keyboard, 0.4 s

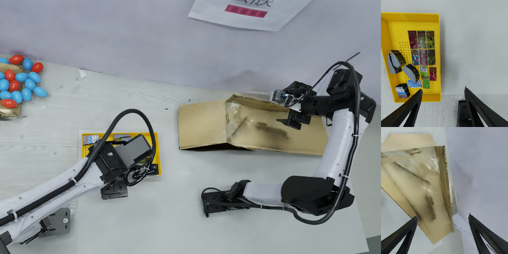R 580 641 346, -12 92 36, 11 -35 93, 91. L 100 806 113, 23 97 -1, 13 -4 -99, 74. Camera 917, 36 88 32, 93 -38 0

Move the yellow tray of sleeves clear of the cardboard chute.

L> a14 r23 s7 z17
